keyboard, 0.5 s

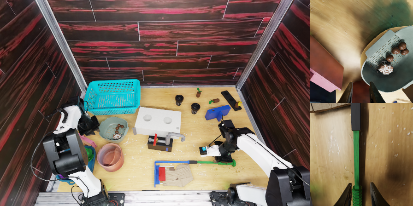R 299 823 299, -20 98 -4, 1 4 100, 27. L -332 783 433, 15 98 10, 84 -18 52, 27. Camera 882, -1 78 63, 100 1 0

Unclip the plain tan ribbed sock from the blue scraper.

R> a56 r26 s27 i4 e22 l10 z25 L> a54 r47 s24 i10 q29 j23 z11
